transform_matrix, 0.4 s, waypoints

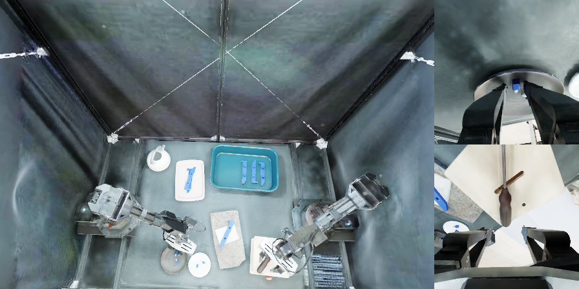R -204 -198 173, -28 24 -93, -66 -75 0, 46. L -156 178 17, -32 15 -94, -43 -90 0, 19. Camera -219 19 1258, 45 -1 -89, 2 -100 2
right matrix: 0.700 -0.659 -0.276 -0.204 -0.615 -0.752 0.238 -0.198 -0.364 0.003 -0.931 0.173; gripper: 0.046
left matrix: 0.846 -0.426 -0.319 -0.156 -0.400 -0.905 0.147 0.178 -0.351 0.004 -0.936 0.017; gripper: 0.019

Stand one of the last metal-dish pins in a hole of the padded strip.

right matrix: 0.700 -0.659 -0.276 -0.204 -0.614 -0.752 0.238 -0.198 -0.365 0.003 -0.931 0.173
left matrix: 0.846 -0.426 -0.319 -0.156 -0.400 -0.905 0.146 0.177 -0.351 0.004 -0.936 0.018; gripper: 0.004
